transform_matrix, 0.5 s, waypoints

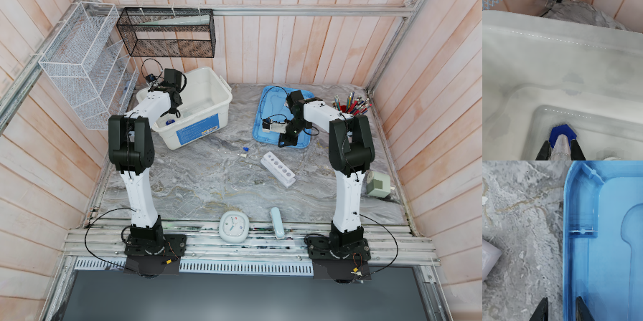R 410 -136 29, 7 33 -94, 98 -20 0, 22. L 524 345 122, 52 48 -71, 69 -73 2, 16. Camera -193 0 880, 52 3 -86, 2 -100 -1
right matrix: 0.186 0.980 0.066 0.410 0.924 -0.197 0.327 -0.136 0.334 0.000 -0.943 0.029; gripper: 0.022
left matrix: 0.505 0.686 0.524 0.524 0.495 -0.727 0.476 0.345 0.708 0.019 -0.706 0.122; gripper: 0.016

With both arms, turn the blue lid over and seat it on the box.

right matrix: 0.179 0.982 0.059 0.411 0.923 -0.188 0.334 -0.135 0.339 -0.005 -0.941 0.023
left matrix: 0.521 0.686 0.507 0.521 0.488 -0.727 0.483 0.345 0.700 -0.004 -0.714 0.116; gripper: 0.010
